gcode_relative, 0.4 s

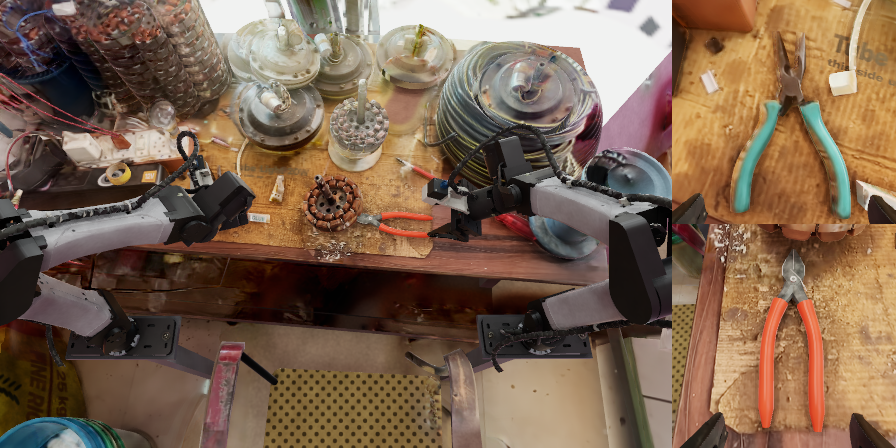R 231 -217 61, 6 70 -71, 99 -10 -1, 70. L 250 236 63, 55 15 -82, 24 -97 -1, 92. Camera -149 -19 909, 40 0 -92, 0 -100 -1

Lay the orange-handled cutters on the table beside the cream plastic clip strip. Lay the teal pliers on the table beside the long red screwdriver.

T1 G91 G1 X1.6 Y12.9 Z-17.8 A0.2 B0.1 C0.0 S70.2
T2 G91 G1 X16.5 Y0.9 Z-16.3 A0.0 B0.0 C0.0 S92.6
